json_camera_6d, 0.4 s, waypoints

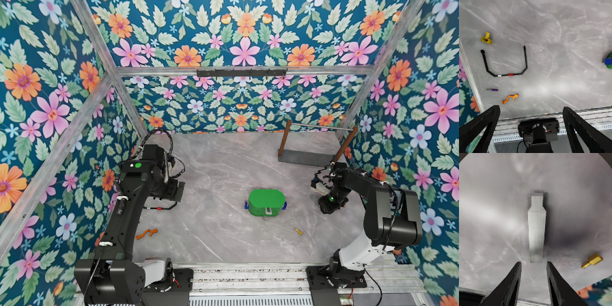R 424 245 902, 2 66 75, 87 -38 31, 39. L -224 148 759, 5 41 91, 99 12 -11, 92. Camera 888, -1 -63 -78
{"right": {"position": [0.424, 0.245, 0.902], "rotation": [-0.488, -0.652, 0.580, 0.873, -0.380, 0.307], "gripper": 0.039}, "left": {"position": [-0.224, 0.148, 0.759], "rotation": [0.152, -0.904, 0.399, 0.987, 0.119, -0.106], "gripper": 0.092}}

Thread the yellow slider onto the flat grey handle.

{"right": {"position": [0.425, 0.249, 0.916], "rotation": [-0.488, -0.665, 0.565, 0.873, -0.384, 0.301], "gripper": 0.038}, "left": {"position": [-0.224, 0.148, 0.759], "rotation": [0.152, -0.905, 0.398, 0.987, 0.119, -0.106], "gripper": 0.092}}
